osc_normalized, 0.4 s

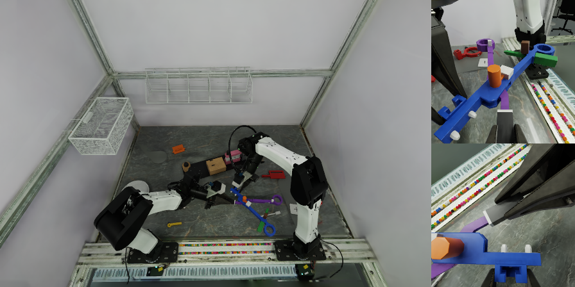R 224 -56 148, -53 41 -74, 64 76 -4, 26. L 169 -6 146, -20 -96 -22, -98 20 2, 15. Camera -114 58 871, 64 -2 -77, -2 -100 1

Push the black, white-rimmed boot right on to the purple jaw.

[0.003, -0.001, -0.001, 0.002, 0.004, 0.002, 0.70, -0.002, -0.004, -0.001, 0.000, 0.000, 0.000, 1.00]
